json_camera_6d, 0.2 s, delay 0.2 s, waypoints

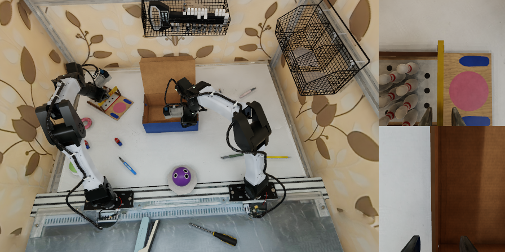R -23 -18 924, -28 47 84, -5 -88 47, 40. L -423 -154 999, 27 5 96, 85 46 -26, 21. Camera 889, -1 -48 -88
{"right": {"position": [-0.023, -0.018, 0.924], "rotation": [-0.960, -0.092, -0.265, -0.046, -0.879, 0.475], "gripper": 0.040}, "left": {"position": [-0.423, -0.154, 0.999], "rotation": [0.453, -0.888, -0.078, 0.850, 0.457, -0.263], "gripper": 0.021}}

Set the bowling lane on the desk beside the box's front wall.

{"right": {"position": [-0.023, -0.019, 0.922], "rotation": [-0.955, -0.099, -0.280, -0.046, -0.882, 0.468], "gripper": 0.040}, "left": {"position": [-0.422, -0.152, 1.007], "rotation": [0.455, -0.886, -0.090, 0.849, 0.461, -0.258], "gripper": 0.022}}
